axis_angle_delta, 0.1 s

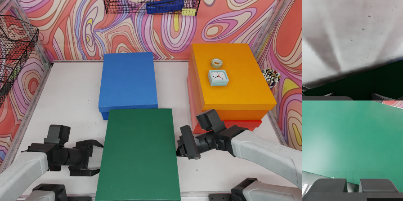R 160 -100 66, -8 82 -57, 97 19 13, 0. L 154 167 62, 22 -55 -81, 96 -2 28, 72. Camera -110 3 768, 60 -1 -80, -2 -100 1

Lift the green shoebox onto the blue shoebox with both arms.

right position: -1.1 2.6 7.3; rotation: 0.82 -0.20 0.54 11.7
left position: -0.1 -2.2 7.8; rotation: -0.85 -0.26 -0.46 10.5; gripper: 7.3
